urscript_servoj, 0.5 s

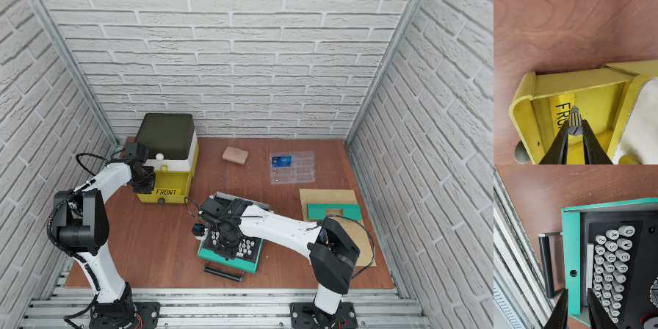R joints 59 99 78 -61 -5 -15, 167 0 102, -2 16 -99, 96 -28 -6, 21. L joints 1 110 81 -39 0 -88, 443 316 70, 36 0 -93, 93 -1 36, 19. Camera -124 -56 905, 63 -1 -78, 0 -100 1
servoj([1.0279, 1.7332, 1.3642, -1.0662, -0.0854, -0.2559]) # right
rq_move(197) # right
servoj([0.0202, 1.9261, 1.4155, -0.6851, 0.0021, -1.5335]) # left
rq_move(204) # left

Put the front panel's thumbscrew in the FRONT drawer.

servoj([1.0276, 1.7468, 1.3715, -1.0810, -0.0883, -0.2537]) # right
rq_move(200) # right
servoj([0.0240, 1.9765, 1.4078, -0.6060, 0.0159, -1.5150]) # left
rq_move(244) # left
